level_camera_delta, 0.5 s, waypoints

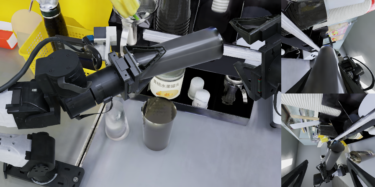R 175 373 376, -46 29 84, 28 94 -18, 91. L 32 430 394, 87 -8 48, 5 -97 -25, 57. Camera 770, 0 81 59, 100 0 0

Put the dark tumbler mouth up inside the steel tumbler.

R500500500500500500501 L512486498507496488486
